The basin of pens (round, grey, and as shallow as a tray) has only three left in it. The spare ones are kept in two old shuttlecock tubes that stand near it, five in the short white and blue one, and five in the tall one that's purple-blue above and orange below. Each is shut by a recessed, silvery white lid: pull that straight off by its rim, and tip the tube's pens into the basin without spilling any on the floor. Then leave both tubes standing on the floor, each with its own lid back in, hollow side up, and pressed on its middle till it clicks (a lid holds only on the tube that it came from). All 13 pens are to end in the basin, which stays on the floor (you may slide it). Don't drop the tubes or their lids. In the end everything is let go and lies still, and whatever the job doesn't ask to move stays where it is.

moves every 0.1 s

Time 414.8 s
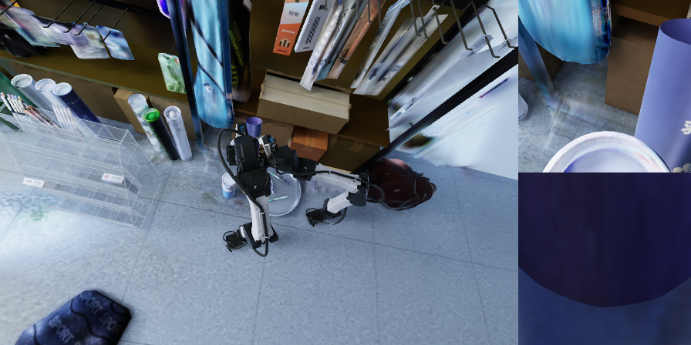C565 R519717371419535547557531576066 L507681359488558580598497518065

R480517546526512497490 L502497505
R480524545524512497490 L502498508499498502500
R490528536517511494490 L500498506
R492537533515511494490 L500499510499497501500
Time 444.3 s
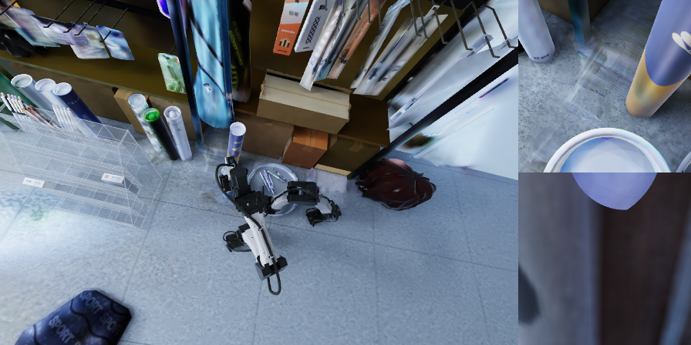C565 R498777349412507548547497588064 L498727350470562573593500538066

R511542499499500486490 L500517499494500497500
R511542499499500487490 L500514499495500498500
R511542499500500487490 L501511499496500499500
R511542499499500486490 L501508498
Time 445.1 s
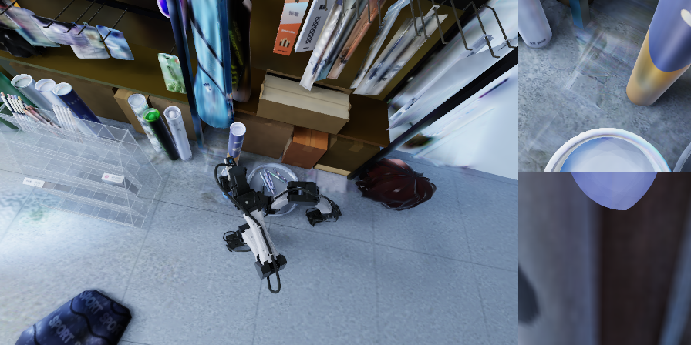C565 R498777349412507547547497588064 L498731350472566569593500538066

R511542499499500486490
R511542499499500487490
R510536499500500488490 L503498492499500499500
R509530499500500489490 L506497485498500499500
R507519500500500491490 L511492475497501499500
R505508500500500494490 L513485468498501499500
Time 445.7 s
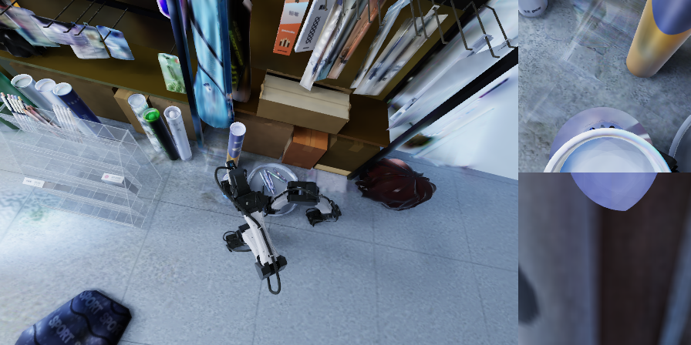C565 R498777349412507547547497588064 L501735343475575562593500538066

R504505500500500495490 L510478475
R503491503500500498490 L509476475503500501500
R503478506499499502490 L512480469500501500500
R503478504 L509484478
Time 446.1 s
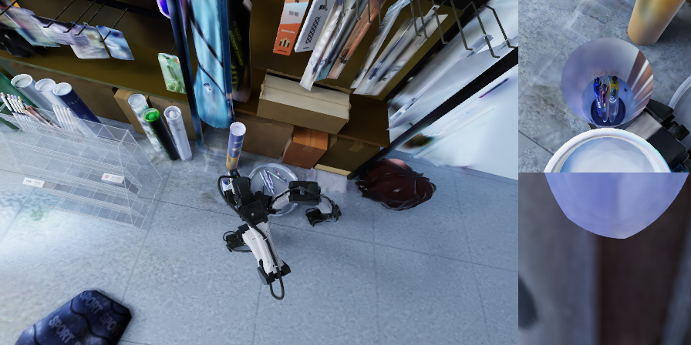C565 R498777349412509547547496588064 L505733332476578558592499539066

R509472513493498506490 L504483492504502502500
R515464522487496510490 L502485500504502502500
R517454521481496512490 L501487500504501502500
R515446514478496513490 L501487501504501502500
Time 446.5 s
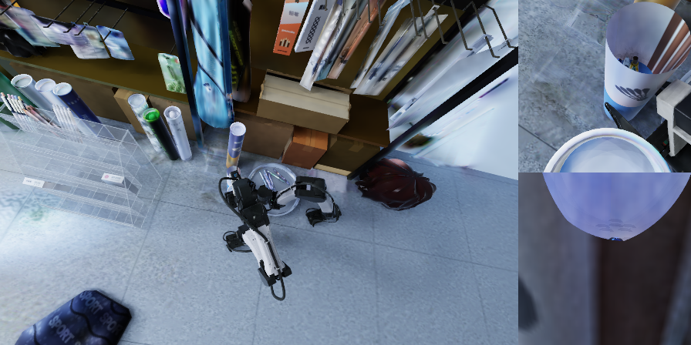C565 R503776354412515544546506589064 L506732330476577559592500539066

R515439500476495514490 L501488501504501502500
R517433491476495515490 L501490501503501501500
R522434487476496514490 L501494500
R526439486476497511490 L501497500
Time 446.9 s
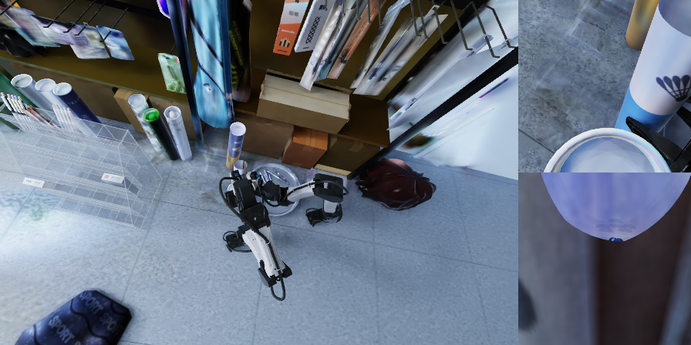C565 R513768352411528536544532584064 L506729330475575561592500538066

R529449484476498508490
R531454482476499506490
R519458488484500508490
R519462486485500508490
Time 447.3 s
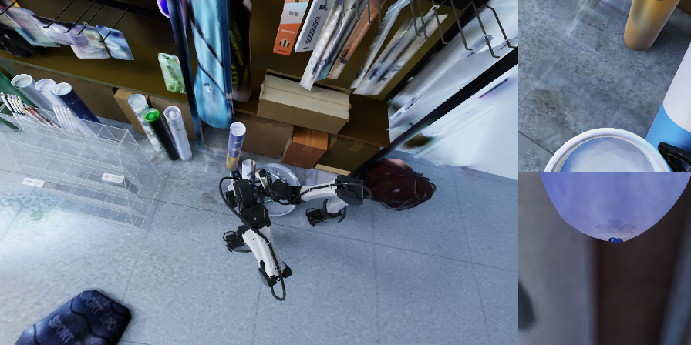C565 R523764347413539529546548574064 L506729330476575561593500537066

R524469482485499504490
R522471484487499504490
R521467483487499506490
R524470479486498504490
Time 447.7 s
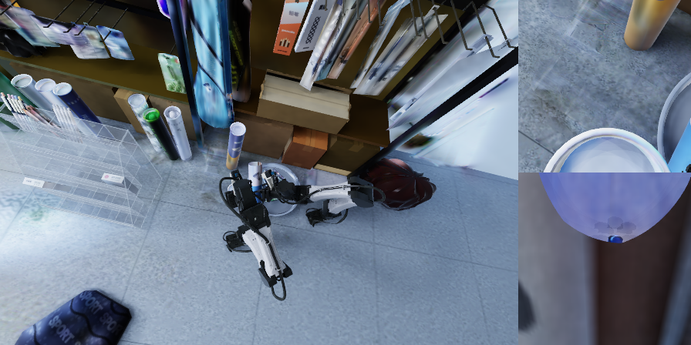C565 R532765344416548524551555566064 L506729330475575561593500538066

R522474480488498503490
R521474478487498504490
R524477477486498502490
R523479479487498502490
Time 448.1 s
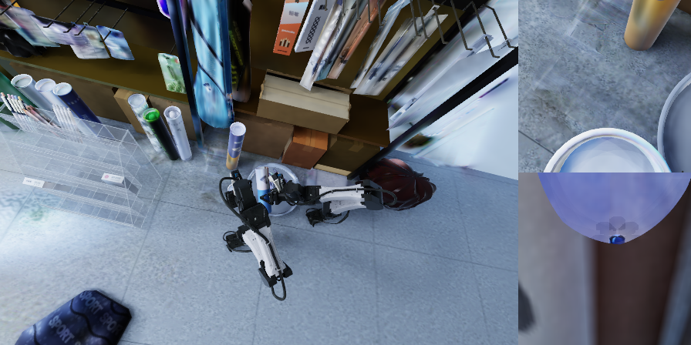C565 R544766337422561515558560556064 L506729330475575561593500538066

R522479478487498503490
R524483476486498502490
R523485478487498502490
R523486478487498502490
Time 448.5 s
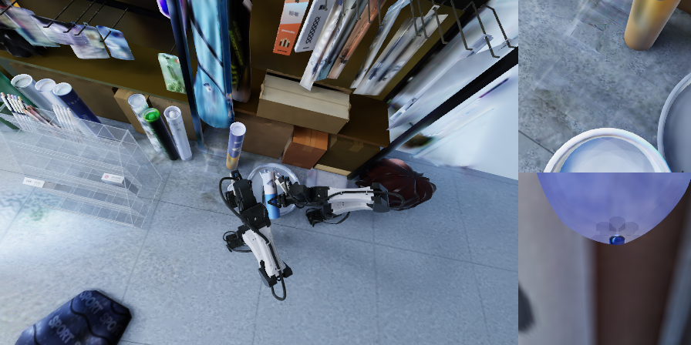C565 R555768331427568506563563546064 L506729330475575561593500538066

R525487477486498500490
R524488477487497500490
R523489476487497501490
R526491475486497500490
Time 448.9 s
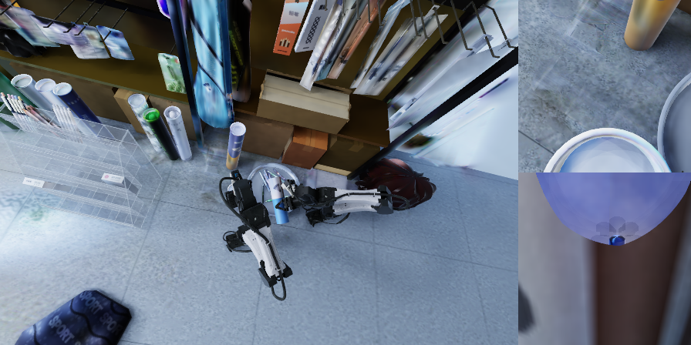C565 R566771325434575496569563536064 L506729330475575561593500538066

R525492477487497500490
R521490478488498501490
R517490480489498502490
R515490482490498502490
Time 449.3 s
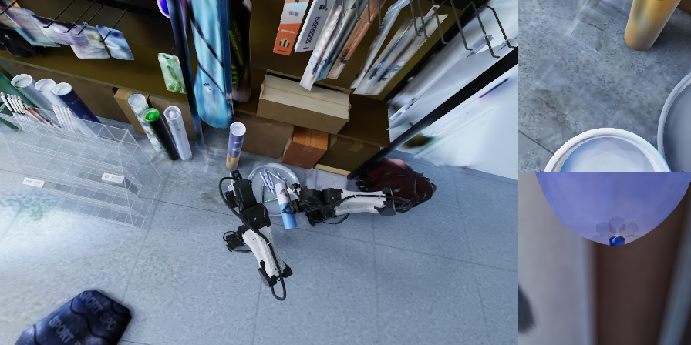C565 R575773319440579487574561528064 L506729330475575561593500538066

R513490485491498502490
R508489487493497503490
R506489488495497504490
R504489490496497504490
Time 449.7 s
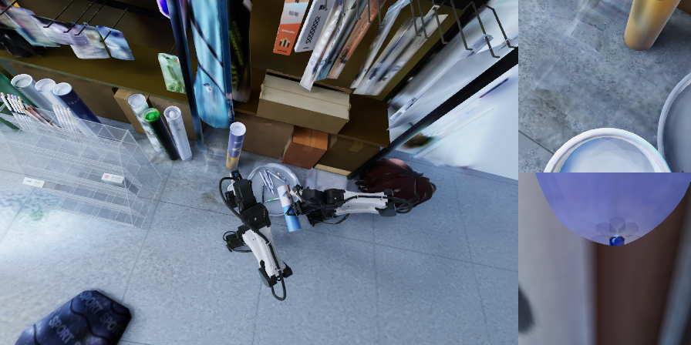C565 R579774317442580482576561524064 L506729330475575561593500538066

R505489490496497504490
R504489491496497504490
R504490491496497504490
R504490491497497504490
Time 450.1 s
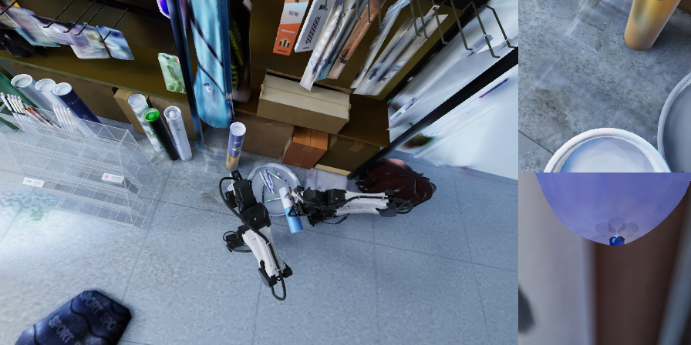C565 R582775315444580478577560521064 L506729330475575561593500538066

R502490492497497504490
R500488494498497505490
R498488495499497506490
R498488496500497506490
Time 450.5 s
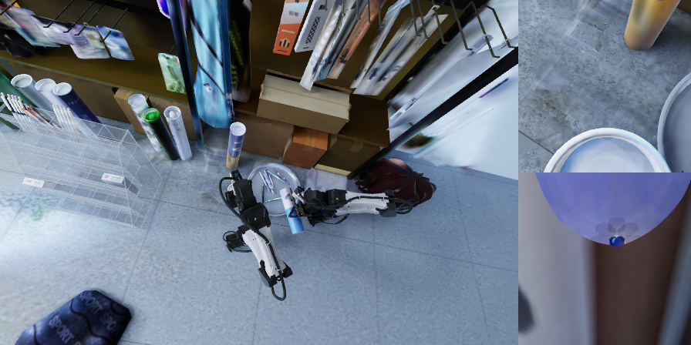C565 R583775314445580477578559520064 L506729330475575561593500538066

R497488497500498506490
R497487497500498506490
R497489497500498505490
R497492497500498503490
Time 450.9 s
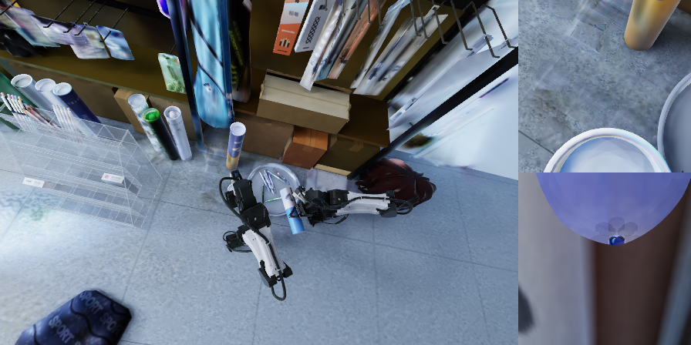C565 R583774313442578476575562521064 L506729330475575561593500538066

R498493498
R498494500
R497494500
R497494501
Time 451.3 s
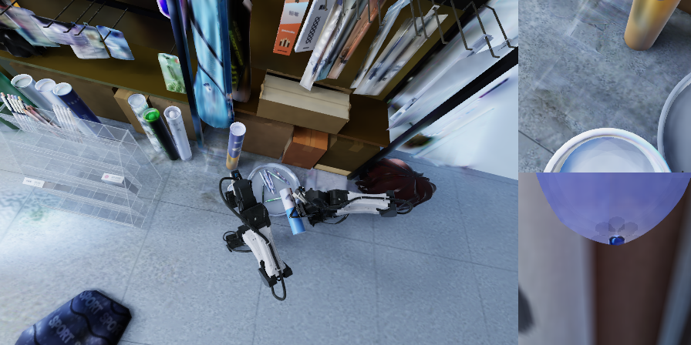C565 R583773313442578475575562521064 L506729330475575561593500538066

R497494501
R498496501
R499498501
hold
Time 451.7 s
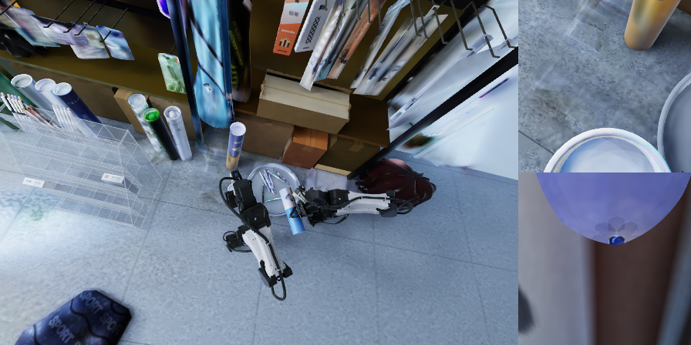C565 R582772313441577475574563522064 L506729330475575561593500538066

hold
R499500502497500499490
R499500503494500499490
R498501506490500497490
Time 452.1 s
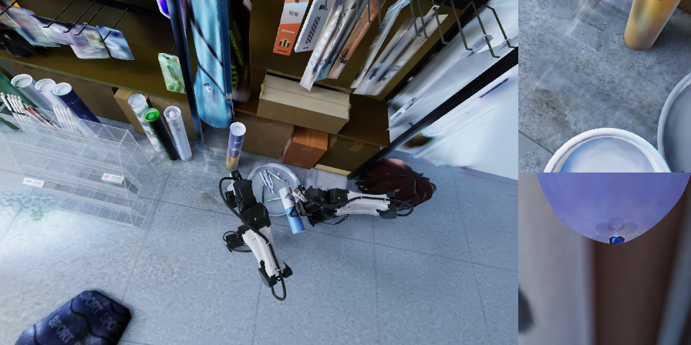C565 R582772314442577473575563519064 L506729330475575561593500538066

R498501506486499496490
R498499505484498496490
R498497502483496498490
R497495501484495500490
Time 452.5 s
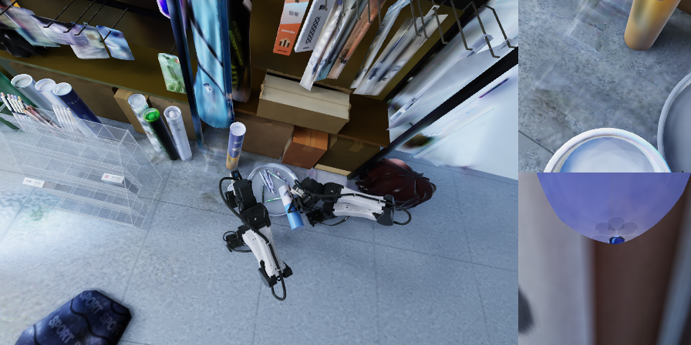C565 R581773318447577464580559508064 L506729330475575561593500538066

R496494501485495500490
R496492501485496501490
R496490502485497501490
R496488504485497501490
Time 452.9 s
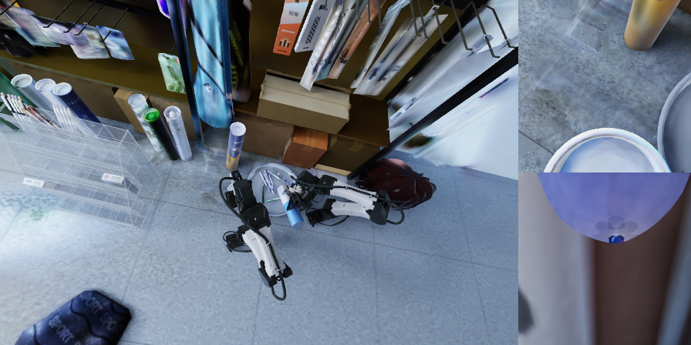C565 R581772320451573452583556500064 L506729330475575561593500538066

R495487505485498501490
R495486506485498501490
R495484506484498501490
R495482503484499501490
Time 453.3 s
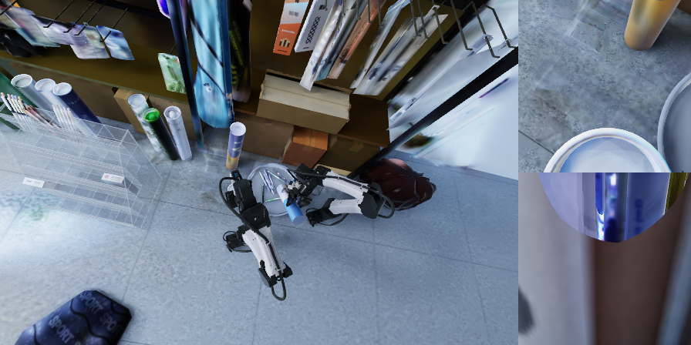C565 R580768324455567441586551492064 L506729330475575561593500538066

R496480500483499502490
R500478487486500502490
R503477477489500503490
R506478471492501502490
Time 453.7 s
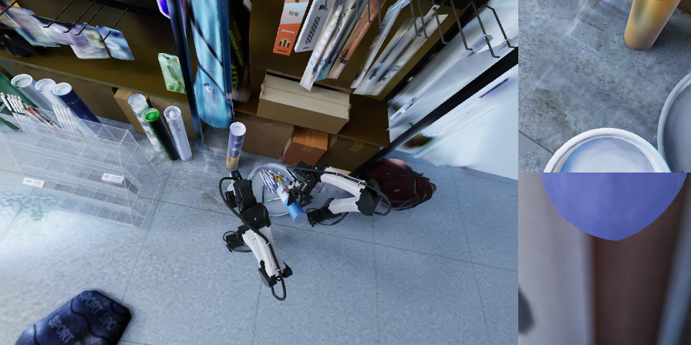C565 R580762321455560434585551489064 L506729330475575561593500538066

R507480470493501501490
R508486472493502498490
R508492477492503496490
R510491474492503495490
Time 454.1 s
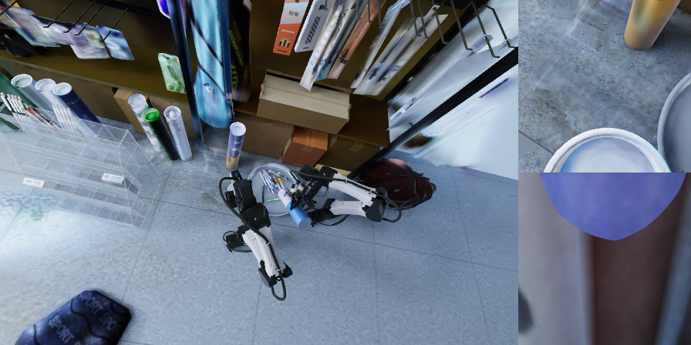C565 R581755314453559434583554490063 L506729330475575561593500538066

R512490470491503494490
R510494476492503495490
R508501485492503494490
R505508492492503493490
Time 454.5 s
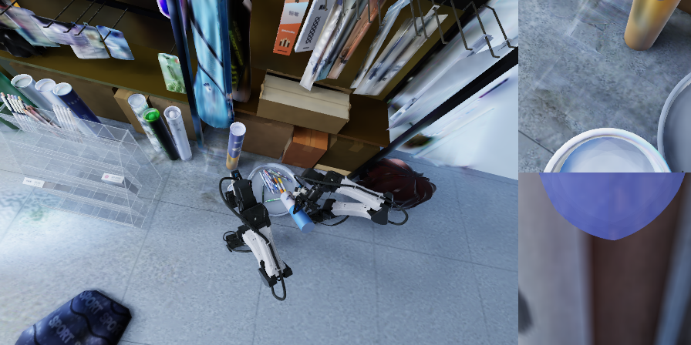C565 R582751309452558434583555488063 L506729330475575561593500538066

R505509493493502494490
R505509493494501495490
R505508493494500495490
R504505494495500497490
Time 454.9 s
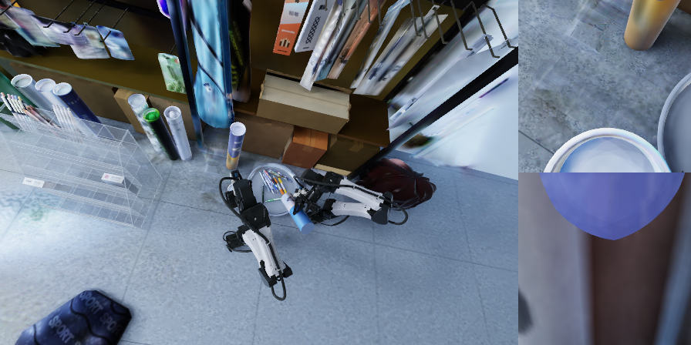C565 R583753308454558433585551485064 L506729330475575561593500538066

R502503496497500498490
R501502498
hold
hold
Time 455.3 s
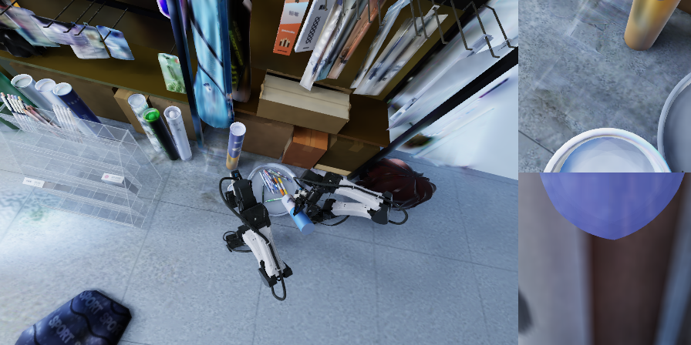C565 R584753308454557431586549484064 L506729330475575561593500538066

hold
R498493502501500501490 L500498500
R495485504503500502490 L500497500
R486479510509499505490 L500495500
R478474517515499508490 L499495500
R471481523521499509490 L499495500499499500500
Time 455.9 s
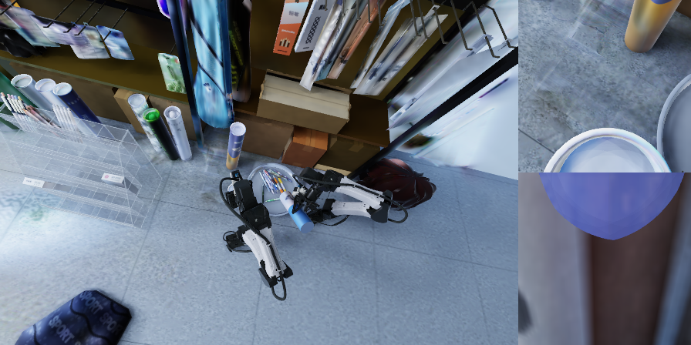C565 R581748309453558433584553487064 L506727330475574562593500538066

R467489527525499510490 L499495500
R466496529527500509490 L499496501
R466499531527501509490 L499496502498500500500
R465501531528502509490 L499497501
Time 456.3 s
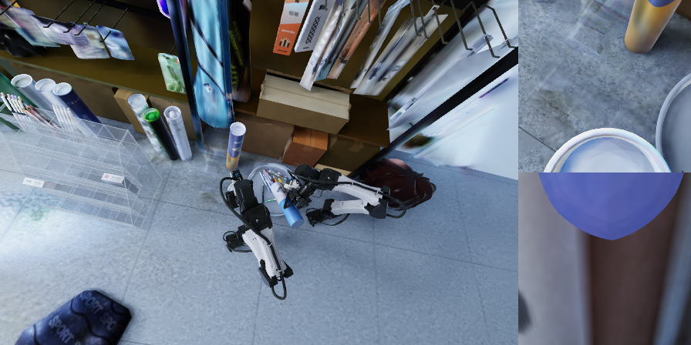C565 R569747315447565446577564502064 L506725329475574562592500538066

R464502532529501509490 L498497501497499499500
R464502532530501510490 L498497501
R463501533530502510490 L498497502
R463501533531502511490 L498497501
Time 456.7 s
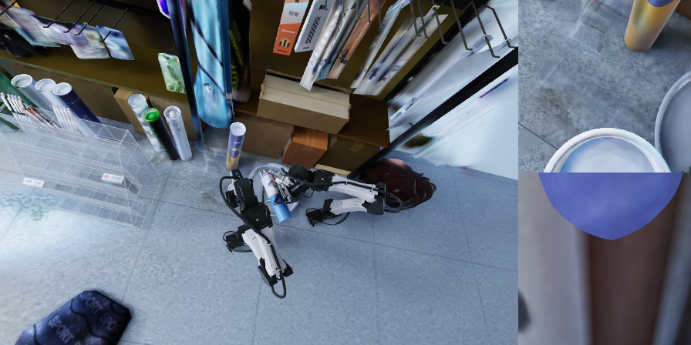C565 R556750323439571463568570521064 L506723329475575561592500538066

R462501534531502510490 L498497501
R463501534531503510490 L498497501
R463503534531503509490 L497497501497499500500
R464502533531504509490 L497497501497499500500
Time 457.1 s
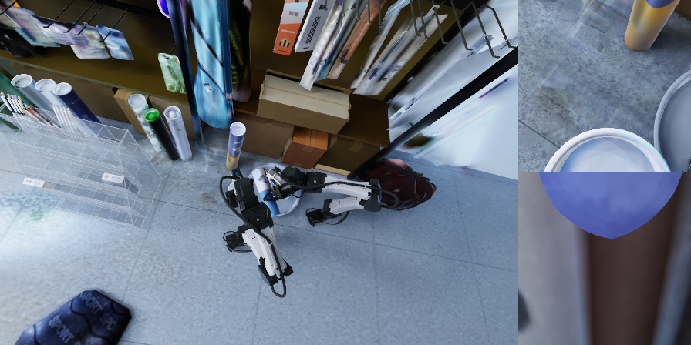C565 R543751329430569481559570540064 L506721328475576560592500539066

R465504533531504508490 L497497501
R467505533532505508490 L497498501
R468508533532505507490 L497497500
R470510532532506506490 L497497500
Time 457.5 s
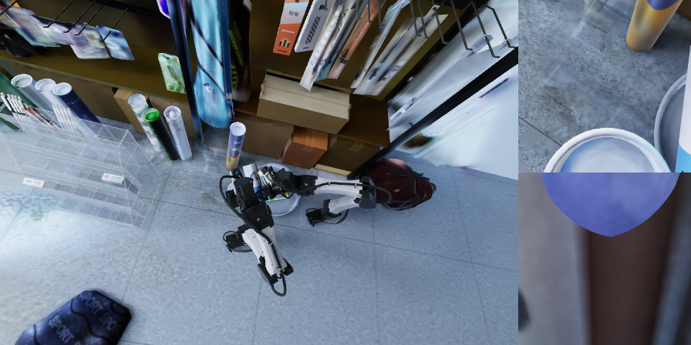C565 R530752335421562497549565558064 L506720328474576560592500539066

R471511532531507505490 L497498501497500500500
R472509531531507505490 L497498502497500500500
R473508531531508505490 L497498502497500500500
R474508530532508505490 L497498501497500500500
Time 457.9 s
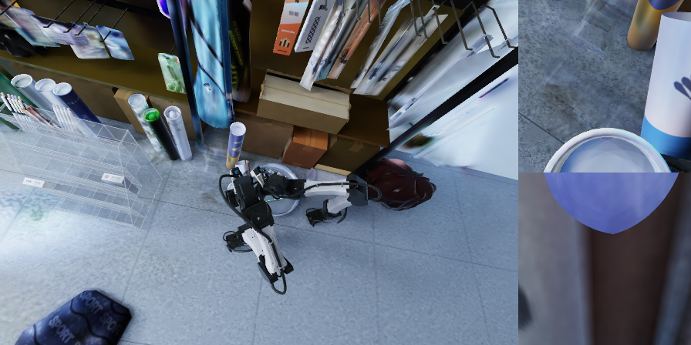C565 R519755340415551513544553573064 L506718328475577559592500540066

R475508529532508505490 L497498501497500500500
R476510528531509504490 L496499502497500500500
R478510527531509504490 L496500502497500499500
R480512525531510504490 L497502503496500499500
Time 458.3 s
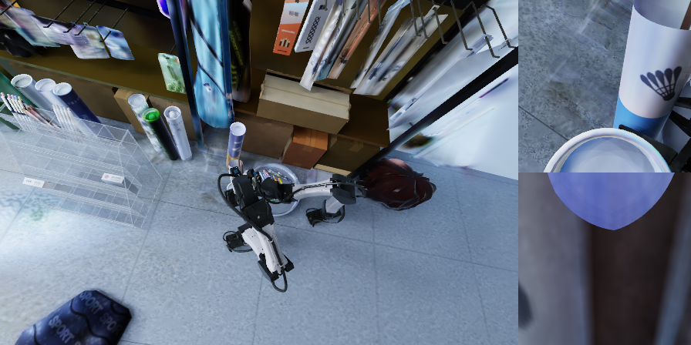C565 R508757344410535527540537584064 L505717327474578557591501541066

R482514524531510503490 L498502504496501499500
R485519522530510502490 L499505506495502498500
R486521521530511501490 L499506507495502498500
R489524516529511500490 L500512509493502497500
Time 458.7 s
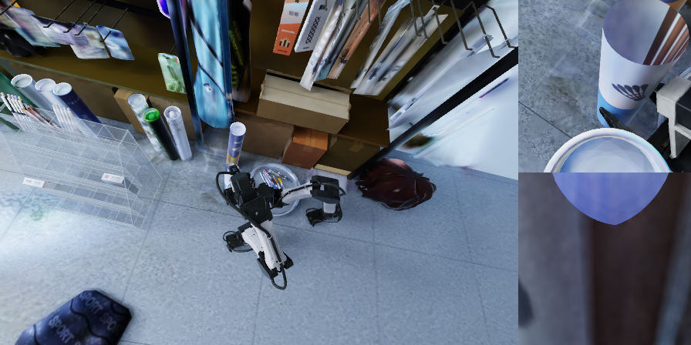C565 R500763347409518537540517590064 L504718328476581554591501540066

R489526512527511500490 L501516511491502496500
R493524510521510499490 L502518510490502495500
R495521510515509499490 L501519509491501495500
R497512512510509501490 L500515508493500497500
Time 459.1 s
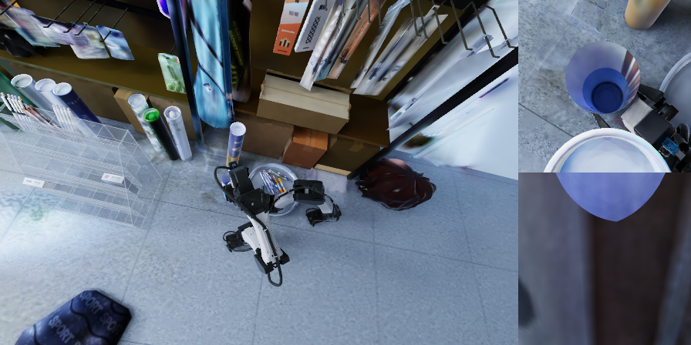C565 R499776347410512541541499591064 L505721331481585549593500537066

R497507512506508503490 L500514506494499498500
R497502511504508503490 L496518511493499497500
R498503511503508501490 L493523516491498496500
R499503511502507500490 L492527520490499496500
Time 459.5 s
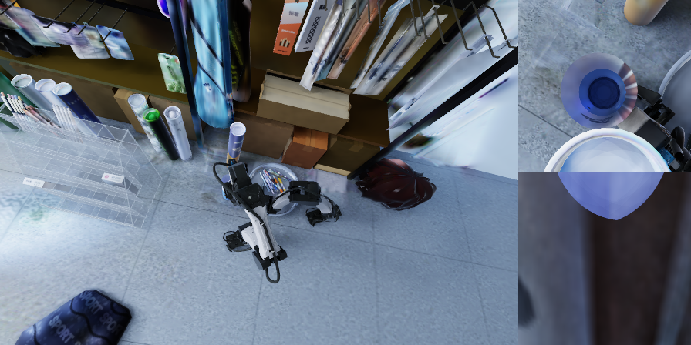C565 R498777347410508542542498591064 L504724335483588544593499537066

R500503511502507500490 L493526518490499496500
R500502510502507500490 L495522514492499497500
R500502510501507499490 L496518511494499498500
R500502510501507499490 L497515508496499499500
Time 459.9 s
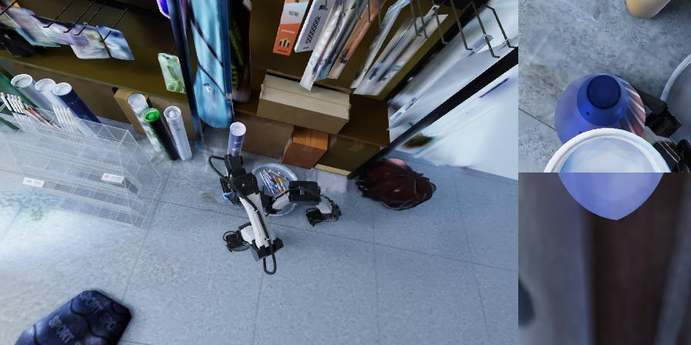C565 R498777347410508542542498591064 L502729340486591538593499537066

R500502511501507499490 L498515508496499499500
R501502510501506500490 L498516508496499499500
R502502508501505499490 L498516508496499499500
R502502506501504499490 L498516507497499499500
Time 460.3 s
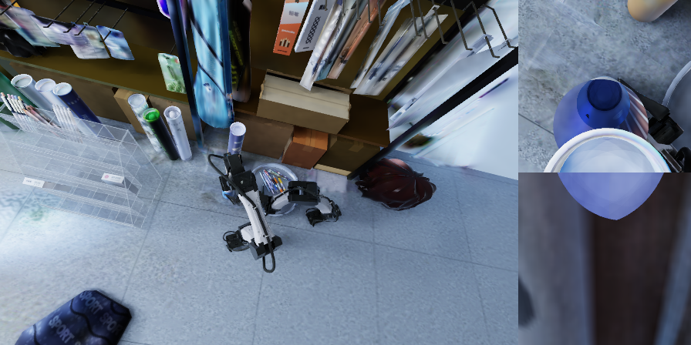C565 R497777349412508546546497589064 L501731342485591538593499537066

R502502504 L498515506497499499500
R501502502 L499514504497499499500
R501502501 L500512503496499499500
L500511502496499499500
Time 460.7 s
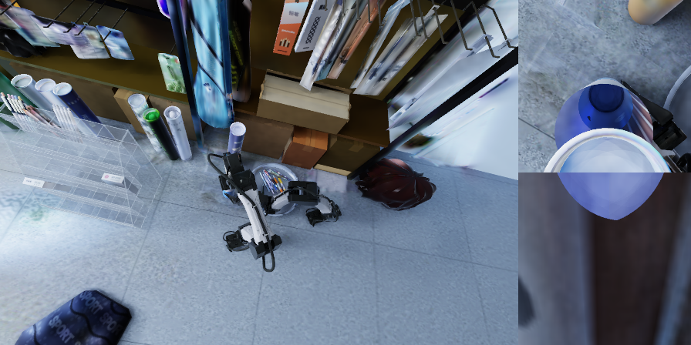C565 R498777350413508548548496588064 L500732343485592538593499537066

L500511501497499499500
L501510501
L501510501497499499500
L501507500
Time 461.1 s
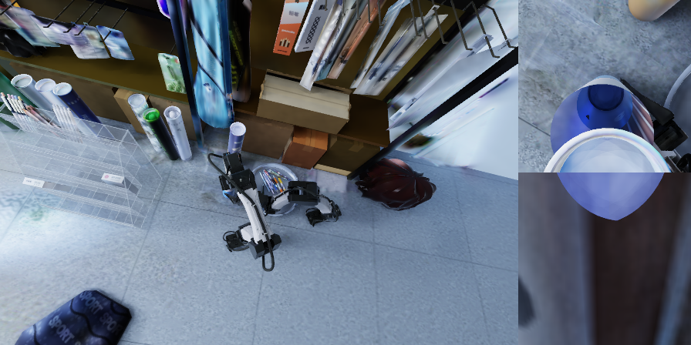C565 R498777350413508548548496588064 L501734343486592536593499538066

L500505500
L500503500
hold
hold
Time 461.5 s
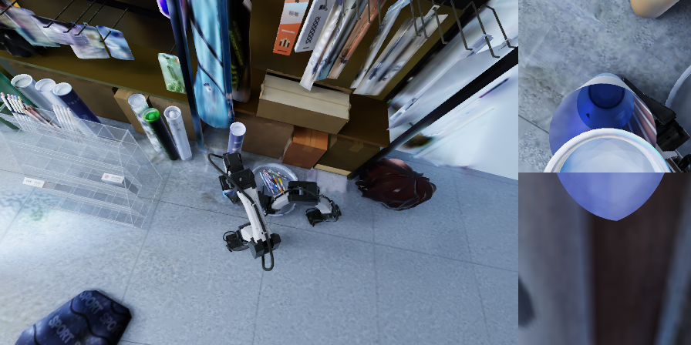C565 R498777350413508548548496588064 L501734343486593535592500538066

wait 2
L497506505
L494511509
L495510506
L497509504
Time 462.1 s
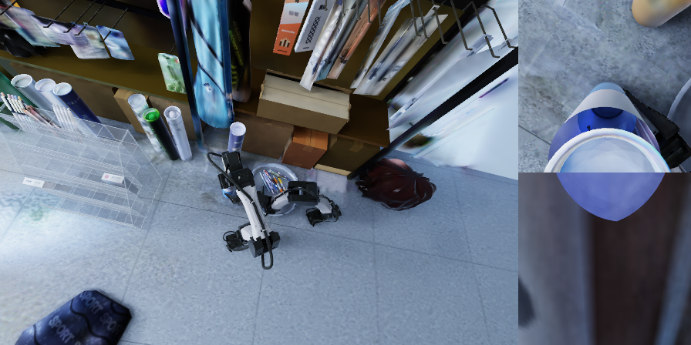C565 R498777350413507548548496588064 L499736346485592536592500539066

L499511503
L498512504
L499512505498502498500
L500510502497502498500
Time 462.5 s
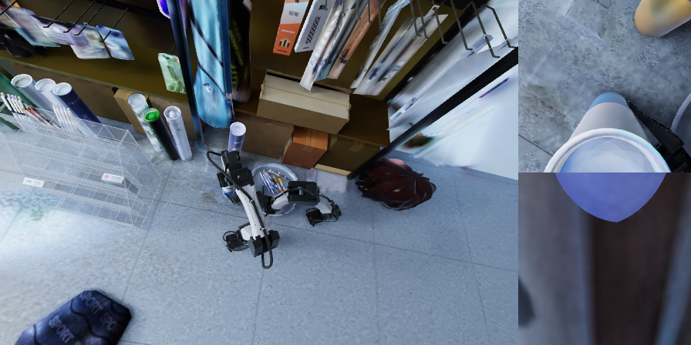C565 R498777350413507548548496588064 L498737348483591538592501539066

L501511502497502498500
L500509502499501499500
L500509502505501501500
L500509500511501504500
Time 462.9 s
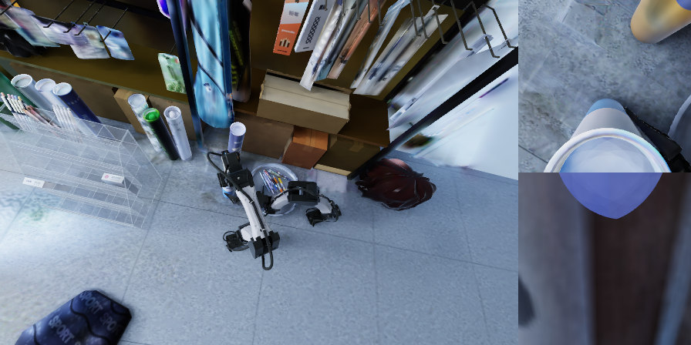C565 R498777350413507548548498588064 L498738349482589543592500538066

L501509498513501505500
L501509497512501505500
L501507496511501504500
L501505495509501504500
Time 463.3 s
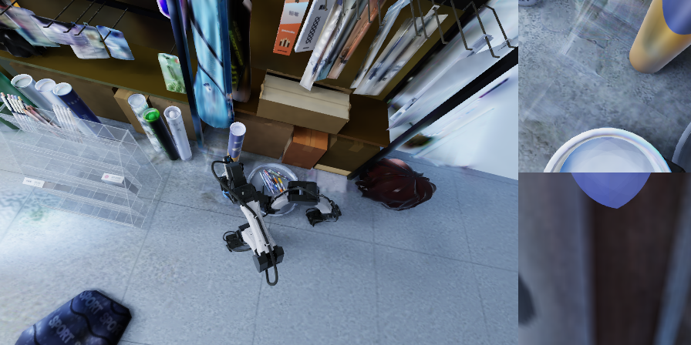C565 R498777350413507548548498587064 L498739349476579557592500538066

L501504496505501502500
L500504497
L500503497
L500504497
L500504498
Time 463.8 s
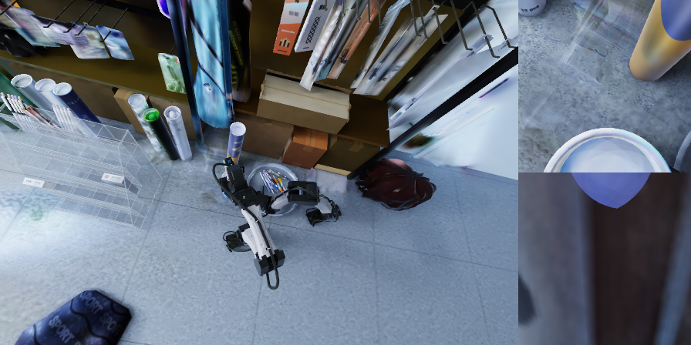C565 R498777350413507548548497588064 L498739349475575561592500538066

L500504498
L501503498
L501502499
L501502499
